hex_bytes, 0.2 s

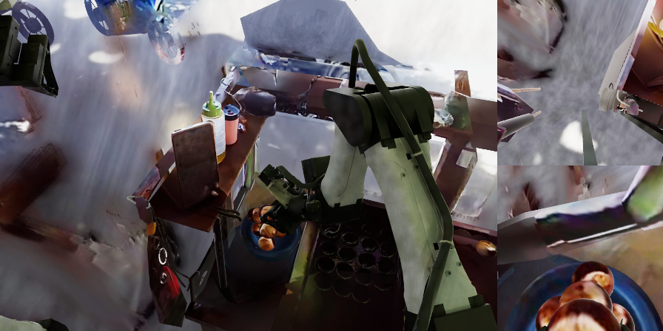R 31 693 553, -62 65 44, 59 1 81, 41. L -295 238 388, -2 88 47, 100 1 2, 92. Camera 542, -2 70 72, 100 3 0

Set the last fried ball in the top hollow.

8007F77F9800800800918800800800800800800000
